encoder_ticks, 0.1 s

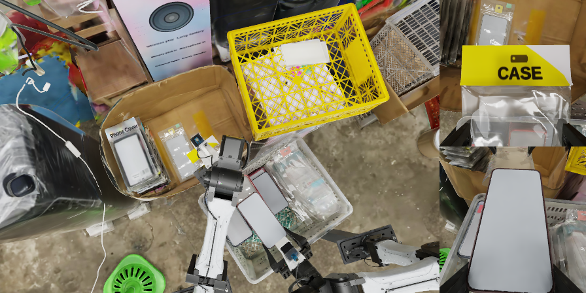R joints 88 86 76 -46 52 48, 147 38 941, 80 32 -50, 37 -93 1, 74. L joints -28 121 138 -92 -13 -48, 403 145 931, 33 9 -94, 36 -93 3, 83. Camera 279 167 1857, 18 -5 -98, -28 -96 0
3048,3022,2914,1530,2642,2593,74,1735,3420,3616,998,1895,1505,83

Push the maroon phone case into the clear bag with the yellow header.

3036,3035,2899,1557,2611,2571,63,1735,3420,3616,998,1895,1505,72
